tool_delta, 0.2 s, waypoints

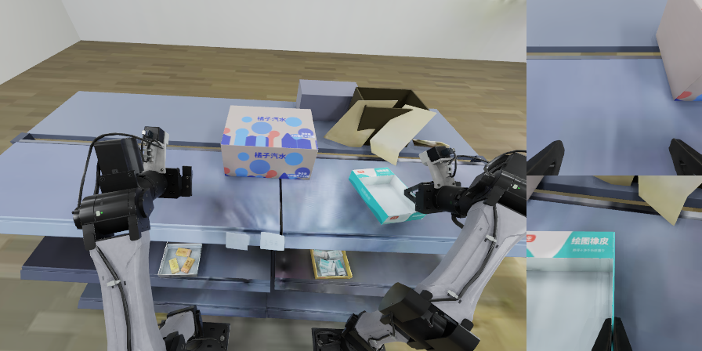R 395 448 374, -19 67 72, 98 7 19, 3. L -212 412 388, 3 54 84, 100 0 -3, 92. Camera 844, 2 73 69, 100 -3 0

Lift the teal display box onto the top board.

R510564504495509498497 L500500500
